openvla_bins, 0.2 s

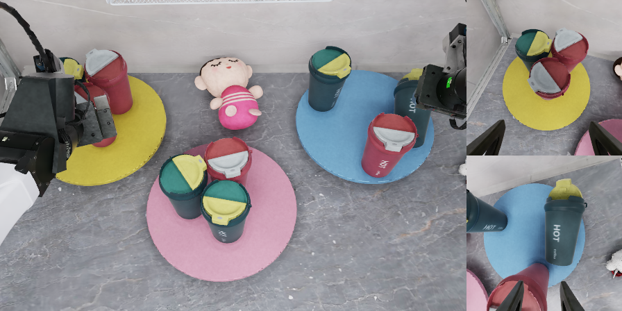R 348 -101 814, -6 3 100, 97 25 5, 38. L -274 -65 780, -17 -28 95, 97 -24 10, 93. Camera 866, -2 -51 -86

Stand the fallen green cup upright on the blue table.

142 120 143 125 126 133 164 128 128 128 128 128 128 255
